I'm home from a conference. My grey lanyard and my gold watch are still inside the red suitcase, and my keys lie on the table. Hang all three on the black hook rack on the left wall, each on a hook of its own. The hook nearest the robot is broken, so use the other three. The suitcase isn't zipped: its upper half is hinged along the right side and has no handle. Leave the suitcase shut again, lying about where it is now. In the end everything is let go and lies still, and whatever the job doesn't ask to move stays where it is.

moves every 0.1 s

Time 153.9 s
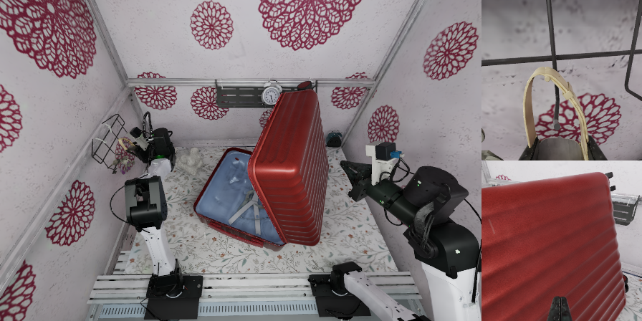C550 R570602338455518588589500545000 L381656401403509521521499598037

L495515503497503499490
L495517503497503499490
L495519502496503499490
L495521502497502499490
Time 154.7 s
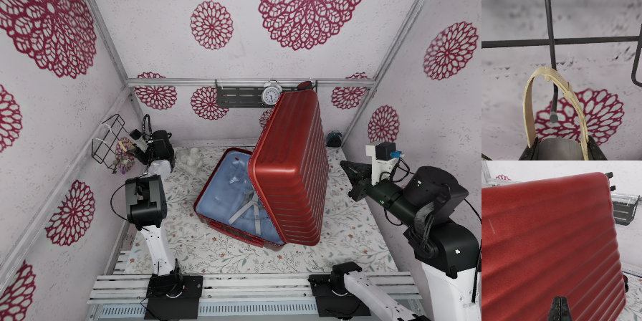C550 R570602338455518588589500545000 L380660402403509521521499598037

L498511500497503499490
L498510500497502499490
L498508500497502500490
L499506500
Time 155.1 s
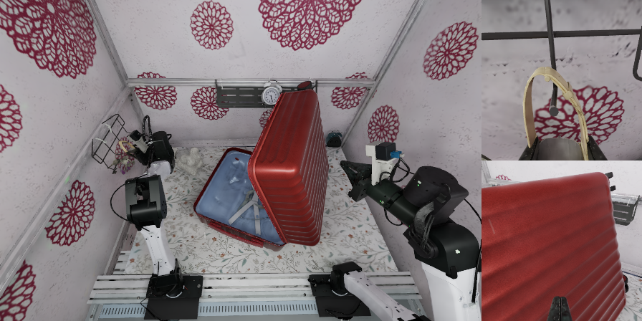C550 R570602338455518588589500545000 L379661402403509522522499598037

L499506500
L499506500
L499505500497500499490
L499505500
L499505500
L499505500
L499504500
L499504500
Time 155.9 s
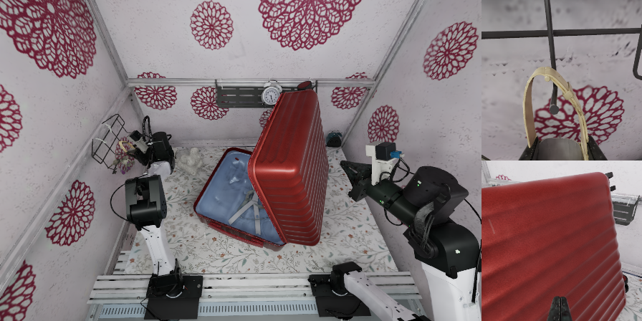C550 R570602338455518588589500545000 L379661402403509522522499597037

L499502499499500499516
L499500499501500500516
L517500495501499500512
L536493493505499501500
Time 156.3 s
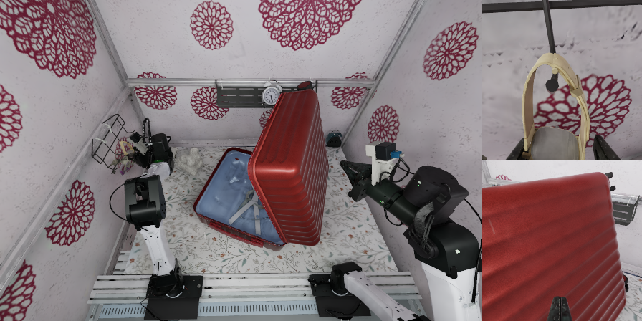C550 R570602338455518588589500545000 L378664401403512523523505597052

L556490493504501501500
L570482493503504501500
L579478497496513500500
L583478500488520499500
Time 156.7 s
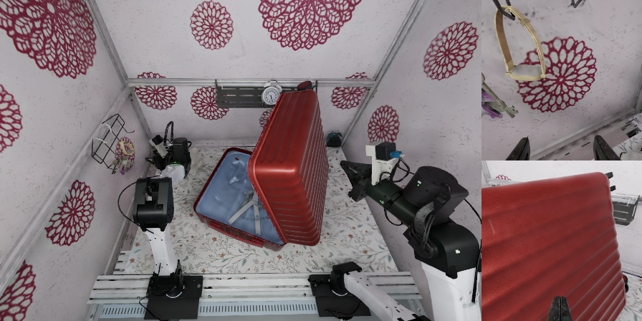C550 R570602338455518588589500545000 L402670402407517533536517592052

L585485501481526498500
L587494503476531497500
L588501501474535495500
L588503499472537494500
